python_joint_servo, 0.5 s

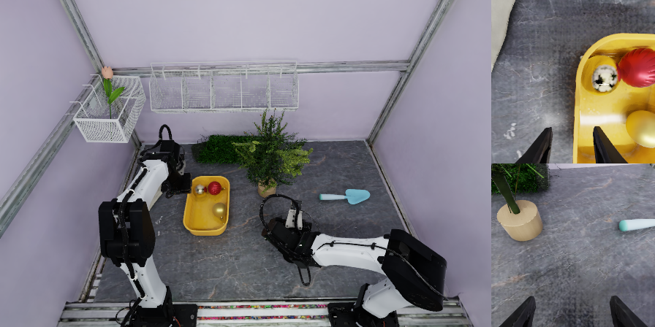R joints 57 89 42 -13 51 52, 282 -113 78, 83 -17 -54, -19 -98 1, 73. L joints -1 105 86 -57 4 -3, 397 282 102, 23 -8 -97, 2 -100 8, 39. Camera -121 46 879, 64 0 -77, -1 -100 -1
right.servo_j([0.999, 1.546, 0.729, -0.227, 0.899, 0.911])
right.gripper.move(0.073)
left.servo_j([-0.022, 1.839, 1.509, -0.997, 0.070, -0.059])
left.gripper.move(0.039)

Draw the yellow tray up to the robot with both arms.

right.servo_j([1.211, 1.794, 1.112, -0.771, 0.973, 1.401])
right.gripper.move(0.068)
left.servo_j([-0.027, 1.849, 1.531, -1.057, 0.086, -0.047])
